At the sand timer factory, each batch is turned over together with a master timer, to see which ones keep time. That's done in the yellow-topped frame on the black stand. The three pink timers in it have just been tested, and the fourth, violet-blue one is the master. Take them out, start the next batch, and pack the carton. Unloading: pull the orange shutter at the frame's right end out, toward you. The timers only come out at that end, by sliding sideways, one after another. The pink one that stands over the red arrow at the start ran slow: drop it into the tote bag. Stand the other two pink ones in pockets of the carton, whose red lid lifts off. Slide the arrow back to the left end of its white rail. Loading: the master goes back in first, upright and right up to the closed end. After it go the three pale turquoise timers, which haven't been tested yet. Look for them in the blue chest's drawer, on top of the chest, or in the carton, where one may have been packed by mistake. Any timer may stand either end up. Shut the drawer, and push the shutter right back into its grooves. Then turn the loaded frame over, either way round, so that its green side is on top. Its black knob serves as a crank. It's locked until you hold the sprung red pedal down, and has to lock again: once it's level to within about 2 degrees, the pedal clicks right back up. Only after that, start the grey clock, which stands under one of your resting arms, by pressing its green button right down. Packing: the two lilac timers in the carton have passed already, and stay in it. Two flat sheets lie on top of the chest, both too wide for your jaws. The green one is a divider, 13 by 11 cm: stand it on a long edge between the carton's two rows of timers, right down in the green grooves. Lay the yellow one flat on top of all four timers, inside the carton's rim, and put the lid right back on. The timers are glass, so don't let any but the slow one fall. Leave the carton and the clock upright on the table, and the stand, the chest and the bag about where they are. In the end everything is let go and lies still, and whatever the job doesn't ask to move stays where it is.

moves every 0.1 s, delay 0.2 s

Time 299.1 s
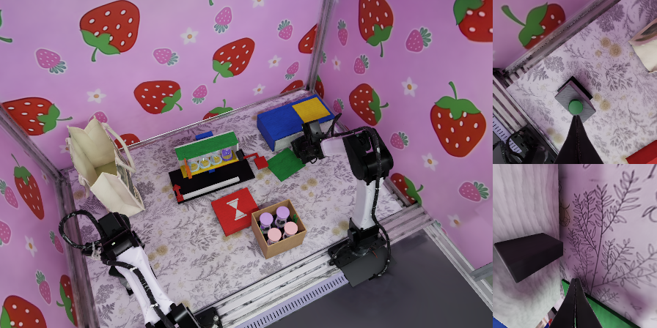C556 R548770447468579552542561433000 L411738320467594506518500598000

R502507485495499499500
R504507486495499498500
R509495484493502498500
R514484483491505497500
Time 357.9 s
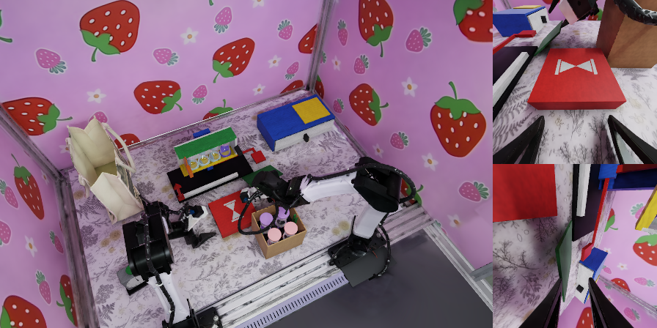C556 R516751403476562575468422554036 L468767366581544538542501409089

L502500499
hold
hold
hold
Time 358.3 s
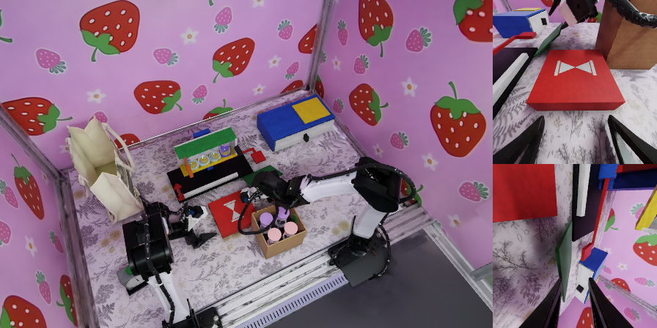C556 R516751403476562575468422554036 L468767366582542538542500409089

hold
L503500504
L506499508500498500500
L510499510
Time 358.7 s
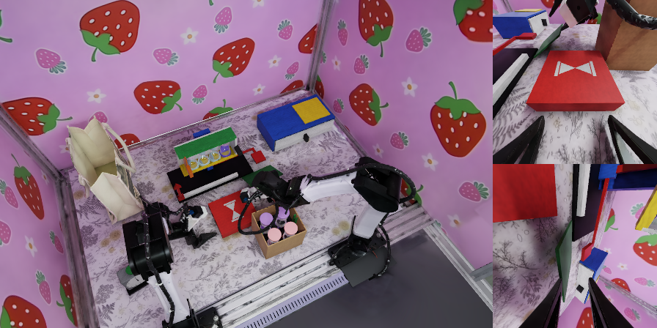C556 R516751403476562575468422554036 L468767366583541538542500409089

L513499510
L513498511
L512498511
L511498511502499502500
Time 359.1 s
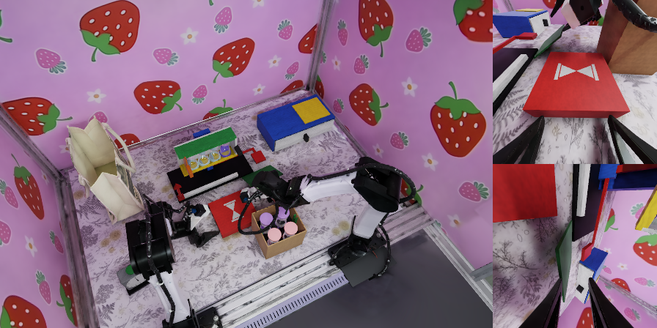C556 R516751403476562575468422554036 L471767368583540539543498410089

L511498512502499503500
L512498513503499503500
L512498514503499503500
L513499514503498503500
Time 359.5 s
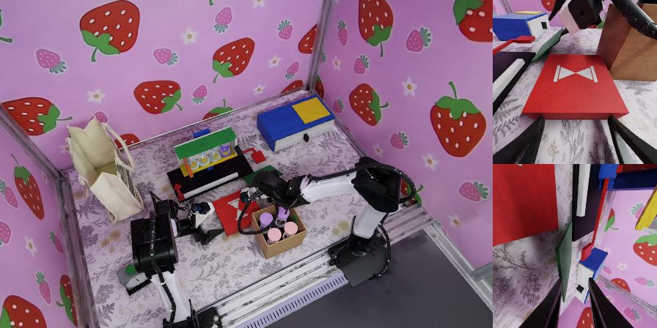C556 R516751403476562575468422554036 L475767369584539538543497410089

L514500514502498503500
L516502513502498503500
L516503514502498503500
L510503512502498503500
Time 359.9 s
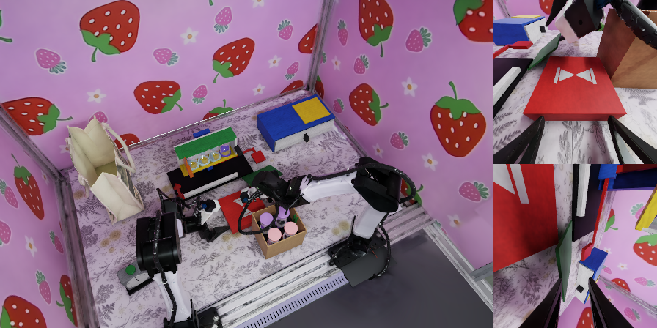C556 R516751403476562575468422554036 L481766371585537538542498409089

L508502512502497503500
L507501512502497503500
L509502511502498504500
L506503510502498504500
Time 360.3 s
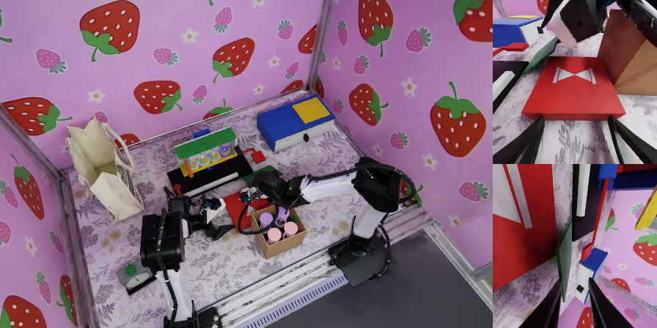C556 R516751403476562575468422554036 L485766373585536537541497409089

L505502510503498504500
L505502511503497503500
L507501511503498503500
L508501511503498503500
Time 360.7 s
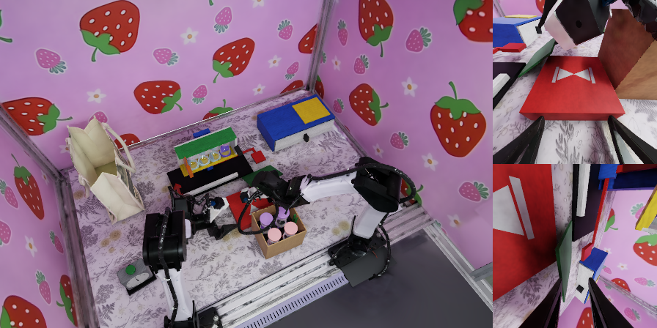C556 R516751403476562575468422554036 L487767374586536537541496409089

L505501510503498504500
L502500510503497504500
L499500510503497504500
L499500510504497504500
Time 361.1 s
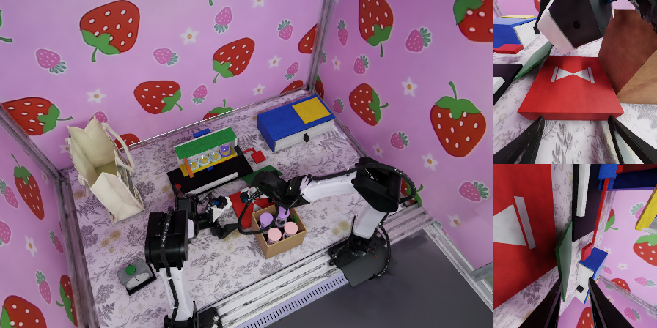C556 R516751403476562575468422554036 L490767374586536536540495408089

L499501509504497504500
L499501509504498504500
L499501507503498503500
L499501505502499502500
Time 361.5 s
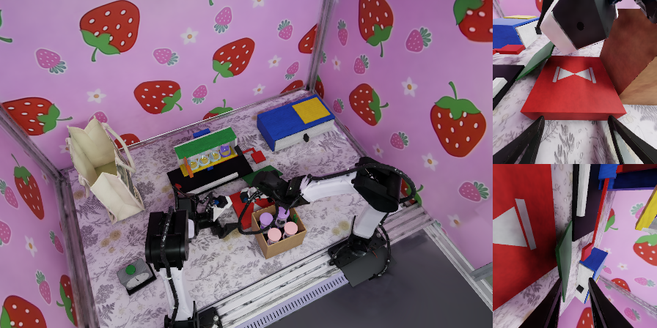C556 R516751403476562575468422554036 L490767375585536537541497409089

L500499504
L500499502
L500498502
L500498501
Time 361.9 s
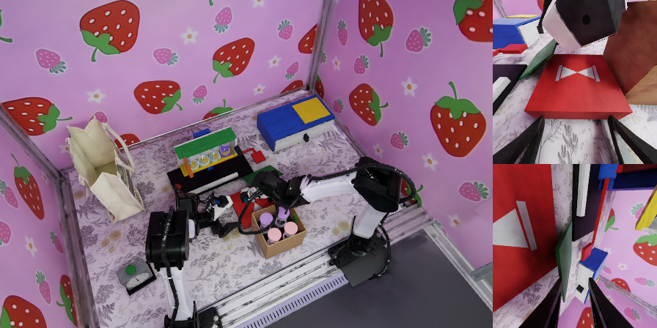C556 R516751403476562575468422554036 L490767376584538539542499409089

hold
hold
hold
R498501498496497504500
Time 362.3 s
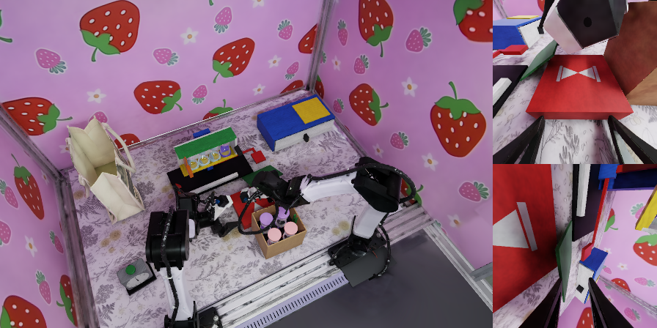C556 R516751403476562575468422554036 L490767376584538539543500409089

R496503495492494507500
R498505494490494509500
R501509493489493508500
R503512491491495503500
R504513490492496499500
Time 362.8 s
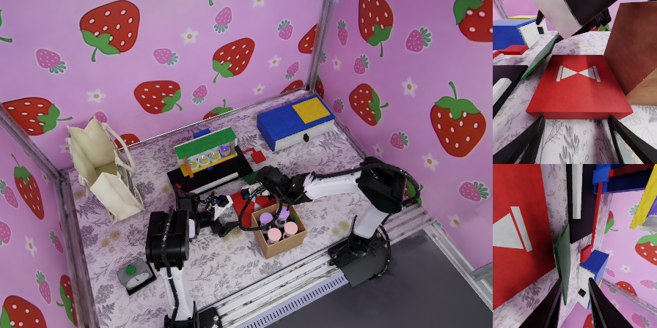C556 R515750404470564571472423558036 L490767376584538539543500409089

R505513490494498497500
R505514490493498495500
R506512488494497496500
R506510486494497496500
